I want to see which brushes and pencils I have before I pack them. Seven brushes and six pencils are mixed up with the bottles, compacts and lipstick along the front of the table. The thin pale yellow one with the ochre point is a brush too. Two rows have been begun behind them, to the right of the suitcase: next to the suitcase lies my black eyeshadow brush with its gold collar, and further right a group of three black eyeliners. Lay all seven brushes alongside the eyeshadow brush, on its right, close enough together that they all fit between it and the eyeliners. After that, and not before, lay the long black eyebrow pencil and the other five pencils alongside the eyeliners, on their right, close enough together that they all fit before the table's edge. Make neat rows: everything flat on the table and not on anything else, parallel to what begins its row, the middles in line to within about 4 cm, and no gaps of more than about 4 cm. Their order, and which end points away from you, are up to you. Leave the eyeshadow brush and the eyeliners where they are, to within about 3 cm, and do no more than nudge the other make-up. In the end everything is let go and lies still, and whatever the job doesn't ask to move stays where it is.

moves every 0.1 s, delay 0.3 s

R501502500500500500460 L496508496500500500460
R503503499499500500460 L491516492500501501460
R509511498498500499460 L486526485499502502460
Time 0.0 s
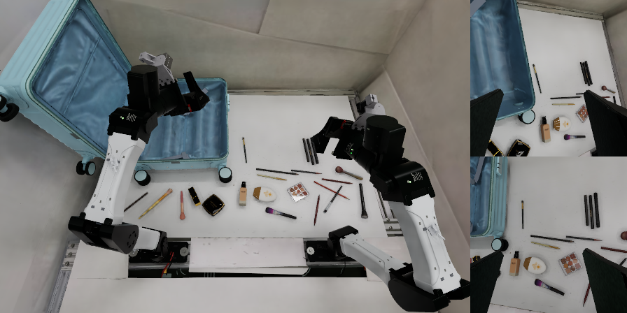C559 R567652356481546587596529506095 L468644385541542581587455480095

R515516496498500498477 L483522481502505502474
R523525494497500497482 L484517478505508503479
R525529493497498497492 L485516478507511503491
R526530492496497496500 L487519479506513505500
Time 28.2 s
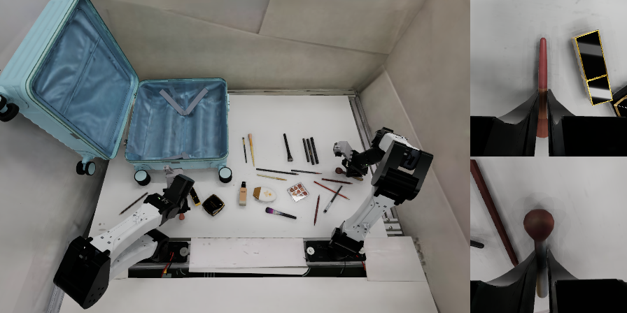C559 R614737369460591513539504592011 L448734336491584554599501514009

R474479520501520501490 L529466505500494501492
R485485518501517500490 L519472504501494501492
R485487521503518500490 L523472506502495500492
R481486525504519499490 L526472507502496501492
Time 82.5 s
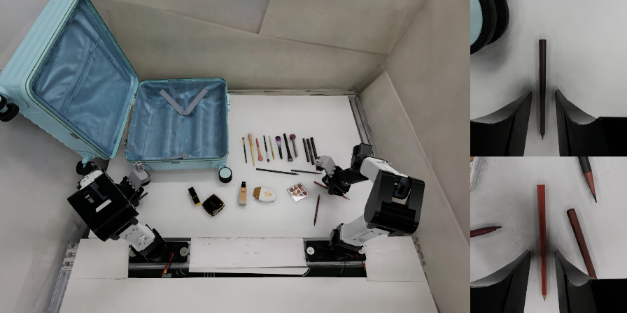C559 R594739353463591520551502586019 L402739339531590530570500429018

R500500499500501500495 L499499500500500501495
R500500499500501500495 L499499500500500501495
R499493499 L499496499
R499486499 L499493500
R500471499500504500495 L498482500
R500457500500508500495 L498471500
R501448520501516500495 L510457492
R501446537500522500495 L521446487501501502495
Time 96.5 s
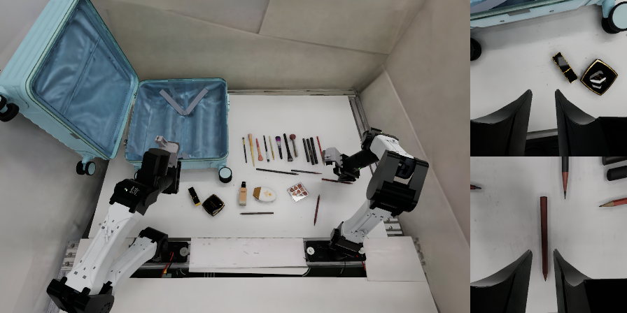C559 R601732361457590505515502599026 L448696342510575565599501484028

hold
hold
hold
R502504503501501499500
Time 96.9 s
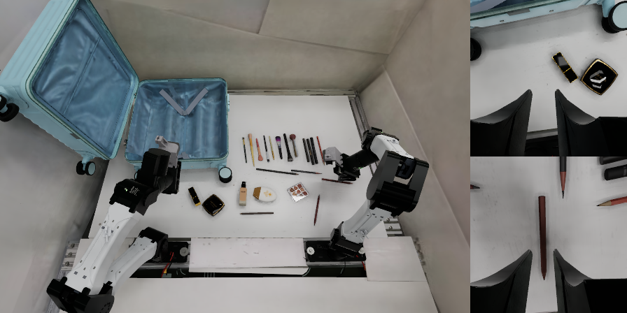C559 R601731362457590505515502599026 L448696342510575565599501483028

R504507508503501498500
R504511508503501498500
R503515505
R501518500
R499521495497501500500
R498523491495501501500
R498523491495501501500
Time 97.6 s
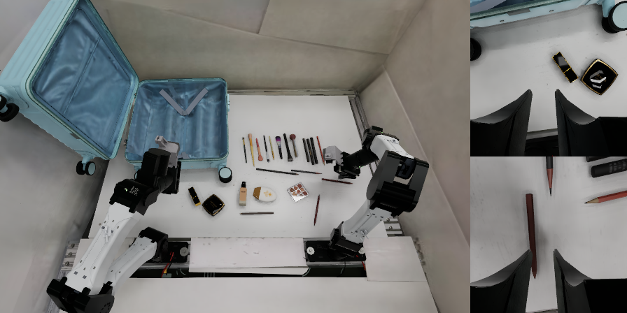C559 R602732366459591511515495599026 L448696342510575565599501483028

R497522488494501502500
R496521486493501502500
R495520485493501502500
R496518486493501502500
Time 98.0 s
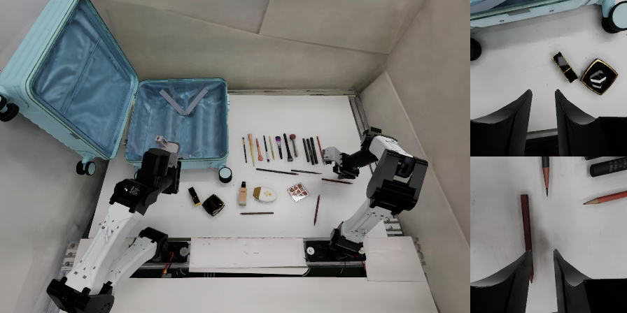C559 R602735366459591510515496599026 L448696342510575565599501483028

R496515487494501502500
R497514489495501501500
R497513489495501501500
R497513489495501501500
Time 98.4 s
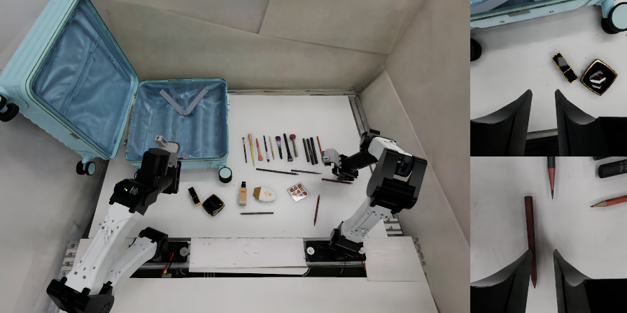C559 R602736365459591509515497599026 L448695342510575566599501483028

R497513489495501501500
R497511490495501501500
R499507494497501501500
R500503498
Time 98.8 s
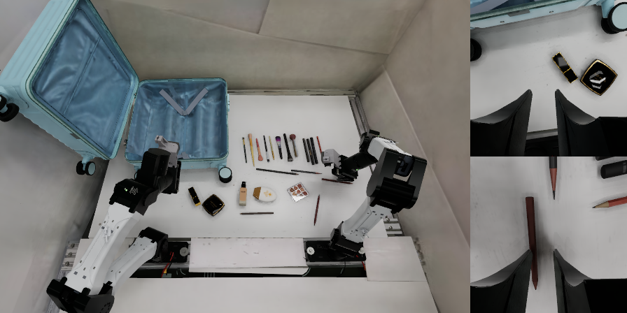C559 R601738363458591507515499599026 L448695342510575566599501483028

hold
hold
R501501499500500499474
R501501499499500499474
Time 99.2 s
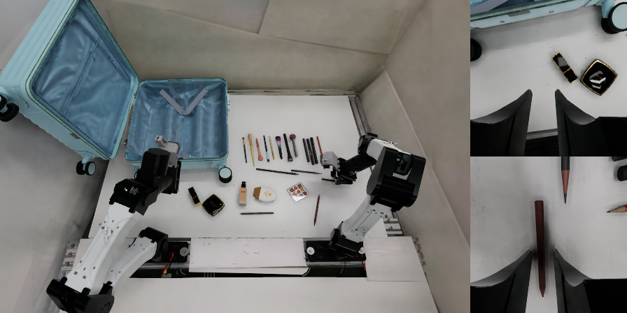C559 R601739362457590505516502599026 L448695342510575566599501483028

R500501498499500500484
R500500496498500500495
R500500497498500500495
R500500497498500500495
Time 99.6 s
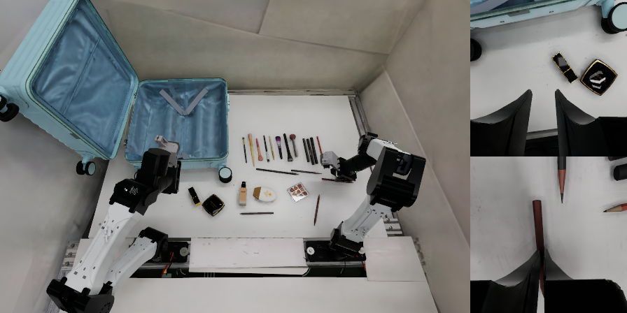C559 R601739363458590506516500599005 L448695342510575566599501483028

R500497497
R500493497
R500482497
R500471497
R500461508501508500495
R501454520503516499495
R500456529504523498495
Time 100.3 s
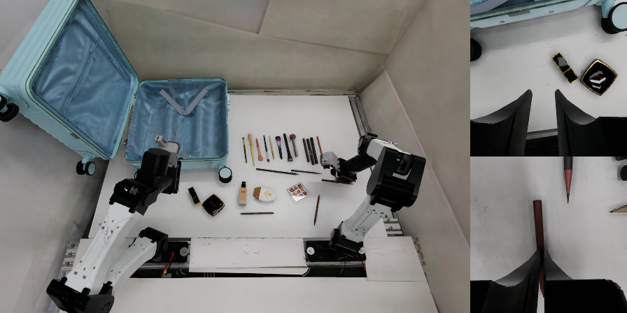C559 R601739361457590503516504599005 L448695342510575566599501483028

R499461535504527499495
R497471536503529499495
R497476537504530500495
R498481540505530499495
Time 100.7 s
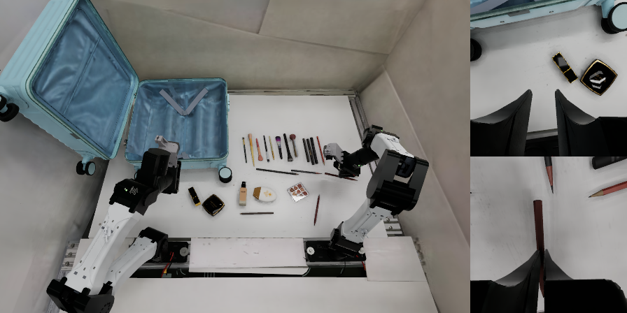C559 R602729365460591509533505594005 L448695342510575566599501483028

R500483543506531498495
R501485546506531498495
R502487548507531498495
R503489548507531498495
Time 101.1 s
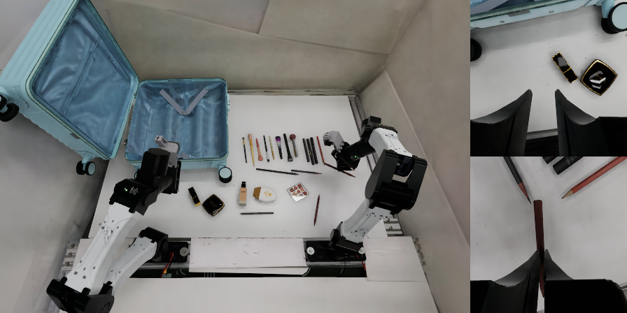C559 R600726371464592517557508582006 L448695342510575566599501483028

R503489548507532497495
R503488550508531497495
R503488551508531497495
R504489550509531497495
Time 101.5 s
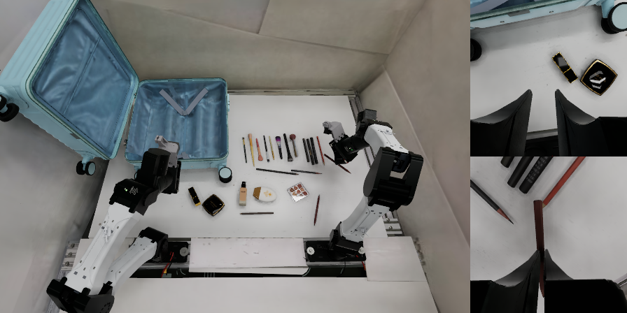C559 R600726379472593524578508562006 L448695342510575566599501483028

R504491549509532496495
R503493547509531496495
R503495546509531496495
R505497546511528497495
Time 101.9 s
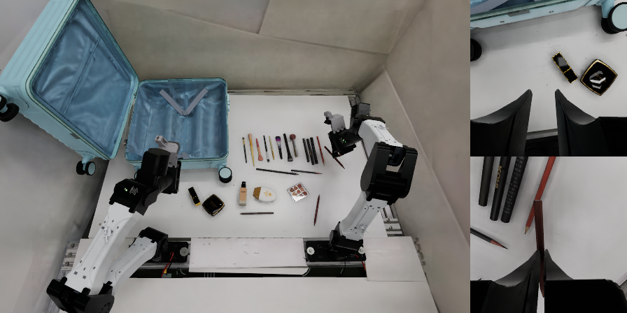C559 R600727387481594529591506540006 L448695342510575566599501483028

R507499546513525497495
R506500544514516497495
R505499543515508496495
R503498537514503496495
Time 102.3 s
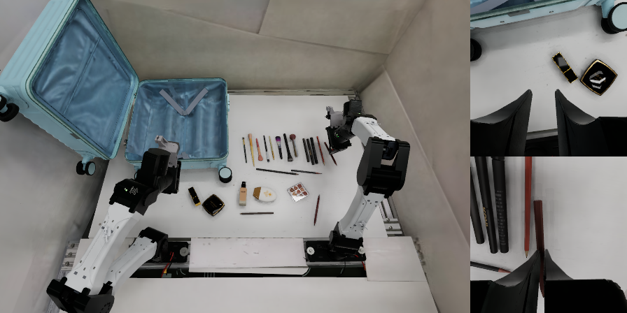C559 R600731393492595531599504514006 L448695342510575566599501483028

R502498531512501497495
R502498526510500497495
R501499521509500497495
R501500518508499497495
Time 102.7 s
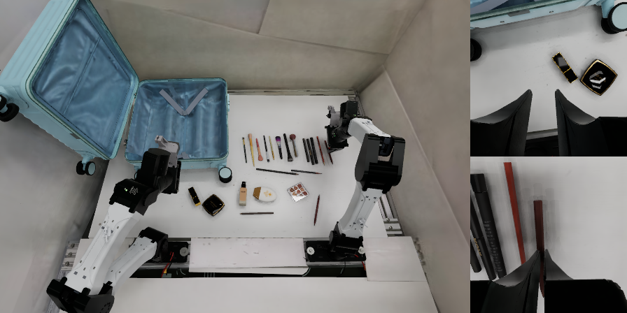C559 R601736398497594535600502504006 L448695342510575566599501483028

R501501517508499498495
R500501515507499498495
R500502513505499498495
R500502510504499498495
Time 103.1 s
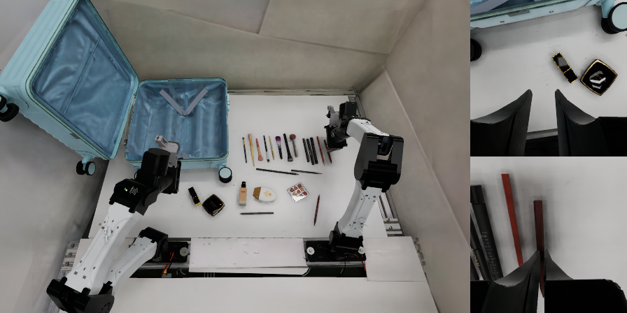C559 R601738399497593536600502504006 L448695342510575566599501483028

R500503509504499498495
R499502509504499498495
R499502509504499498495
R499502508503499498495
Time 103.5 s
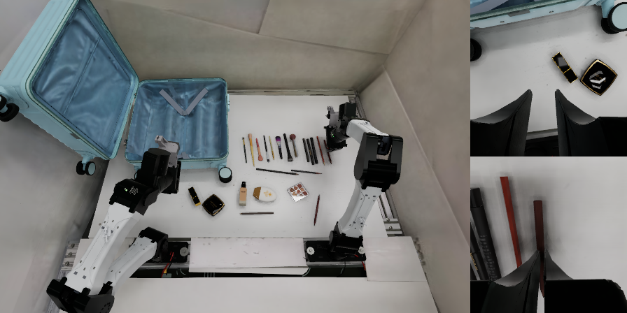C559 R601739400497593537600501504006 L448695342510575566599501483028

R499502508503499498495
R499502508503499498495
R500502507503499499495
R500501505
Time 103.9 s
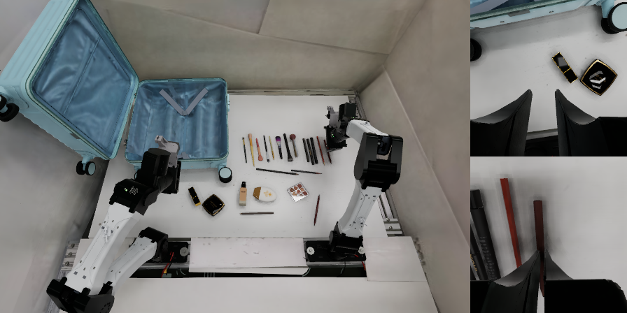C559 R601739400497593538600501504006 L448695342510575566599501483028

R500500503
hold
hold
hold
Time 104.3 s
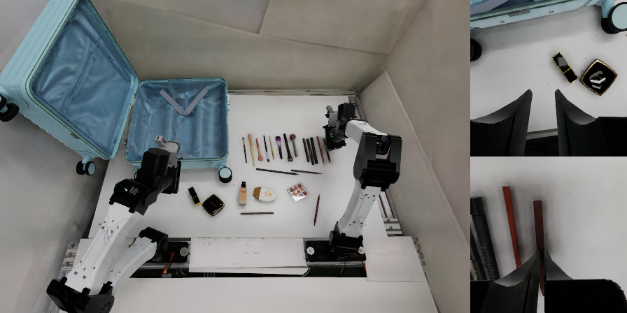C559 R601739402498592540600500504006 L448695342510575566599501483028

R500499501500500500523
R500499501500500500523
R501494500500500500521
R504489500
R503476500
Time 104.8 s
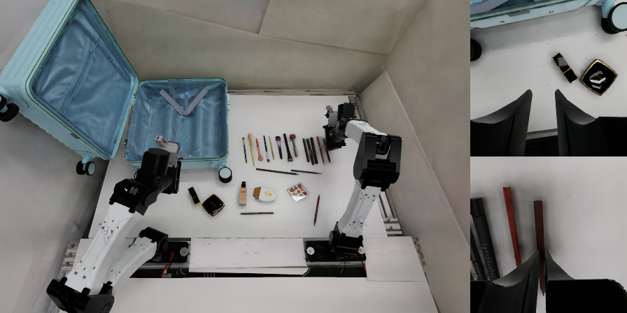C559 R600739402498592540600501505016 L448695342510575566599501483028

R503463500
R490452490
R478443482503499499500
R470448474504497499500
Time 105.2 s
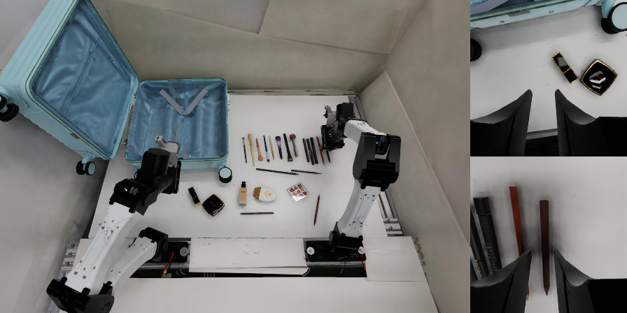C559 R599739401497592539600501505028 L448695342510575566599501483028

R463459469504495500500
R464477466502493500500
R468489465500492500500
R468490466501490500500
